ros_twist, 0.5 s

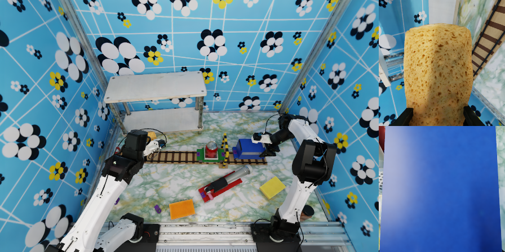R 373 -307 100, 1 51 -86, 100 -1 0, 81. L 297 296 273, 76 27 -58, -57 -14 -81, 55. Camera -115 62 894, 64 1 -77, 0 -100 -1

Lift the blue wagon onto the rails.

right_twist: {linear: {x: -0.001, y: -0.003, z: -0.033}, angular: {x: -0.05, y: -0.02, z: -0.05}}
right_gripper: {position: 0.069}
left_twist: {linear: {x: 0.000, y: 0.000, z: 0.000}, angular: {x: 0.00, y: 0.00, z: 0.00}}
left_gripper: {position: 0.048}
